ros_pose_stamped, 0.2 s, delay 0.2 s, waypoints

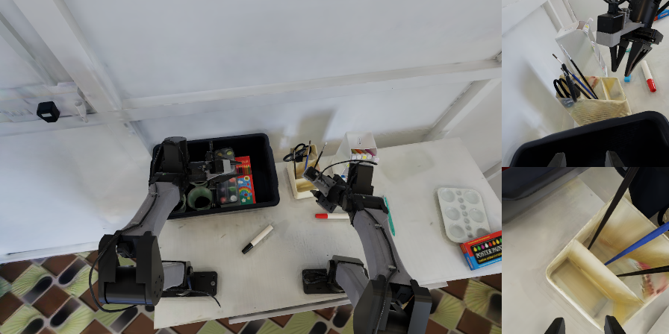R 266 -189 111, 56 39 -73, 75 -61 25, 30. L 287 57 214, 17 -96 -21, -92 -8 -39, 30. Camera -89 15 900, 49 0 -87, -2 -100 -2
right_pose: {position: {x: 0.2662, y: -0.1888, z: 0.1114}, orientation: {x: -0.821, y: -0.439, z: -0.363, w: 0.042}}
right_gripper: {position: 0.0296}
left_pose: {position: {x: 0.2872, y: 0.0566, z: 0.2141}, orientation: {x: 0.483, y: -0.610, z: 0.554, w: 0.297}}
left_gripper: {position: 0.0295}

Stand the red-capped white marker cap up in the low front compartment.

right_pose: {position: {x: 0.2396, y: -0.1985, z: 0.1032}, orientation: {x: -0.821, y: -0.506, z: -0.262, w: 0.010}}
right_gripper: {position: 0.0438}
left_pose: {position: {x: 0.2869, y: 0.0564, z: 0.2140}, orientation: {x: 0.481, y: -0.611, z: 0.554, w: 0.297}}
left_gripper: {position: 0.0294}
